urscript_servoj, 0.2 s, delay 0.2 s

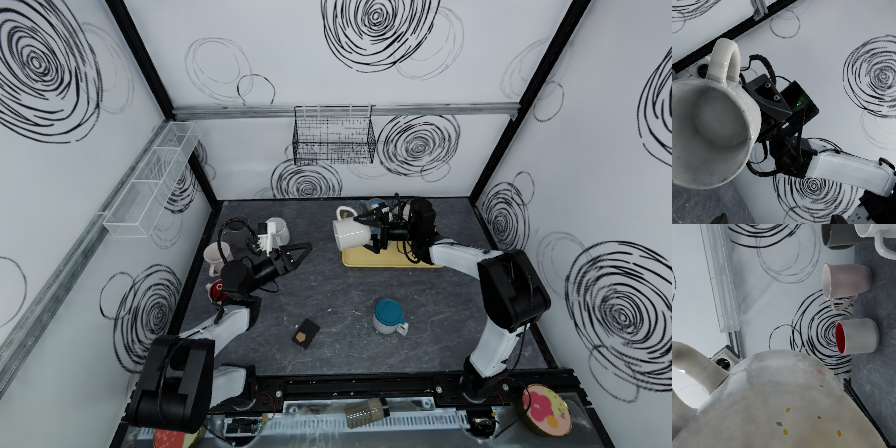R joints 19 104 62 32 -63 86, 379 -12 243, 12 99 -7, -9 -6 -99, 89. L joints -7 71 22 66 54 -75, 288 133 285, 45 -87 19, -51 -8 86, 44. Camera -131 69 875, 65 -2 -76, -3 -100 0
servoj([0.3308, 1.8128, 1.0899, 0.5620, -1.1057, 1.5078]) # right
rq_move(14) # right
servoj([-0.1269, 1.2384, 0.3844, 1.1516, 0.9357, -1.3014]) # left
rq_move(136) # left

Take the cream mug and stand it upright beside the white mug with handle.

servoj([0.3521, 1.7807, 1.0794, 0.7029, -1.0836, 1.5750]) # right
rq_move(126) # right
servoj([-0.1663, 1.2602, 0.4100, 1.1467, 0.8734, -1.2582]) # left
rq_move(135) # left
